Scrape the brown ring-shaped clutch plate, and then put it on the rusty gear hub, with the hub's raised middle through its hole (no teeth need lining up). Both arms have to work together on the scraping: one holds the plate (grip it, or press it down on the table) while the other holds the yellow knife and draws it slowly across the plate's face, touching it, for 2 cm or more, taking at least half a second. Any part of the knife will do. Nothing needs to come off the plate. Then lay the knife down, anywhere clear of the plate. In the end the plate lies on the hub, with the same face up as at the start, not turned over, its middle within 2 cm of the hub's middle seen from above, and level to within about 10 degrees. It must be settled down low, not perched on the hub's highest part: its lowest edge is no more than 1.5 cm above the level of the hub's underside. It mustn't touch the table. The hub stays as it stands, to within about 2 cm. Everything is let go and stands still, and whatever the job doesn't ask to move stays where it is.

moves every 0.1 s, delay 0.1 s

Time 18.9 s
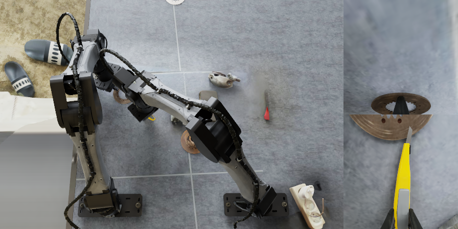C569 R469726339492600506578502563019 L442725365520597490536502593000

R495485492
R494480492 L500495501
R494476492 L500489500
R493473495500500504490 L500484501
R490471499502500505490 L500479500
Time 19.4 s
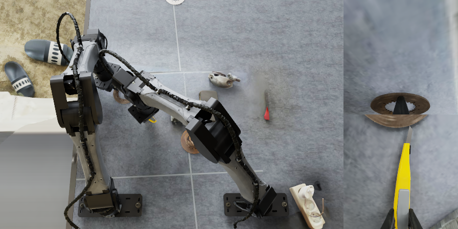C569 R471726336497600501577502563019 L442725366520598491536502593000

R485471505504500507490 L499480499
R483472507505501508490 L499482497
R481474509506501509490 L499485495
R481477510507501510490 L499485495
R480478510507501510490 L499486495
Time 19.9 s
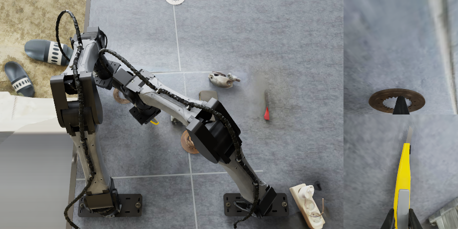C569 R472724334499600498577502563019 L442724367520598491536501593000

R480478510507501510490 L499486496
R481478510507500510490 L499487497
R483480510506500509490 L499488498
R489483508505500506490 L499490499
R494489505503500504490 L499491500
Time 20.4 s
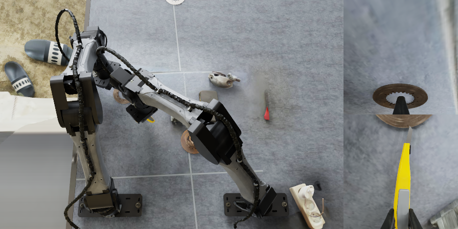C569 R468719336492600503577504563019 L442722365520597488536504593000

R499497502 L499492502
R501502499 L499494503
R503504499 L499497502
R503504498
R503504498
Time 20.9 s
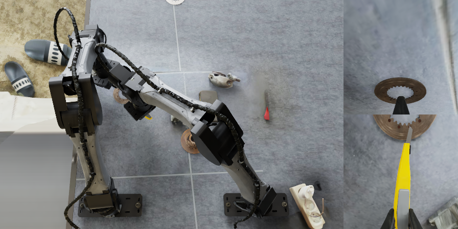C569 R467718337490599505577505563019 L442720365520597490536502593000

R503504498
R503504499
R502503499
hold
hold
hold
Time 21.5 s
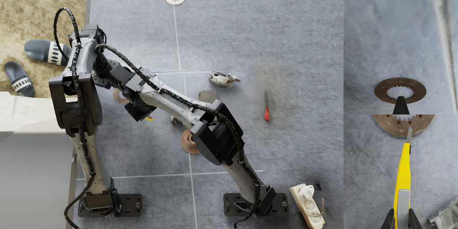C569 R468718337491599504577505563019 L442720365520597490536502593000

hold
R502496498 L501499500502506502540
R503491495501500500490 L502498499503513505540
R509492482502500502490 L504496498506524510540
R514492472505500504490 L506495495508534514540
R515495465506500506490 L506498494511541516540
R509497468508501508490 L503500496513543516528
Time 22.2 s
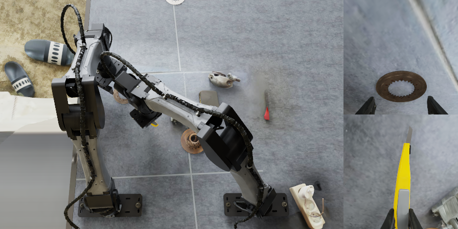C569 R475718326491600503576504564019 L447717363509599494560499580081

R504503476509502509490 L500504499516544515512
R504508480509502508490 L499506503518544514505
R501513490508502507490 L501507506520545512500
R497515497508503506490 L503506509522546511500
R493515505507503505490 L504508512522543508500
